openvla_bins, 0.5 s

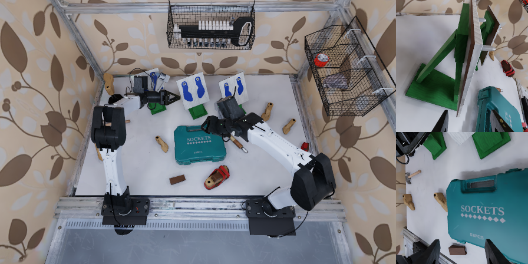R 42 -15 865, -54 7 84, 83 21 51, 51. L -104 -171 1014, 94 -5 35, 35 27 -90, 46. Camera 947, -2 -47 -88

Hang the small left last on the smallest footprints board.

85 146 138 149 133 90 139 128 128 128 128 128 128 124
